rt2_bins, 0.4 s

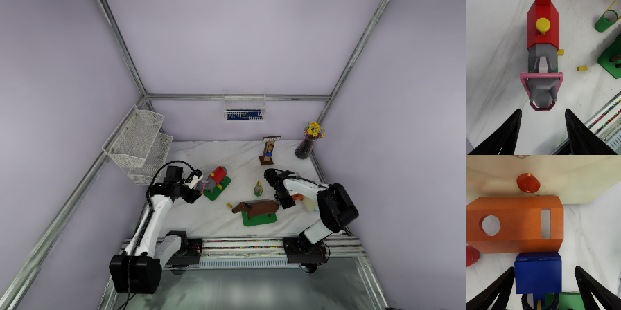R 232 -254 57, 7 -40 -91, -98 -22 2, 85. L 230 246 165, 39 -31 -86, -63 -78 0, 64. Camera -125 63 892, 63 -2 -77, -1 -100 1

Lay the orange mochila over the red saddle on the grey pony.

0 130 131 126 129 127 128 24 128 128 128 128 128 128 82
